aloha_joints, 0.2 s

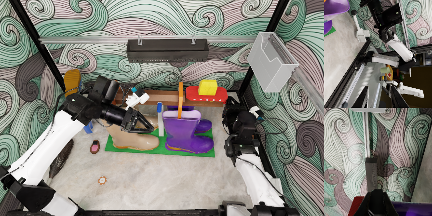R joints -5 65 41 23 -1 90, 395 -331 310, 100 -6 -1, -1 1 -100, 19. L joints -34 90 105 -65 61 -22, 206 -7 383, -22 -90 -37, -43 -25 86, 33. Camera -127 -56 888, 64 1 -77, 0 -100 -1
[-0.598, 1.570, 1.829, -1.140, 1.062, -0.385, 0.35, -0.081, 1.129, 0.714, 0.394, -0.026, 1.565, 0.20]

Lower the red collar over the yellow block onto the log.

[-0.598, 1.570, 1.829, -1.140, 1.062, -0.385, 0.36, -0.077, 1.142, 0.644, 0.495, -0.023, 1.567, 0.00]
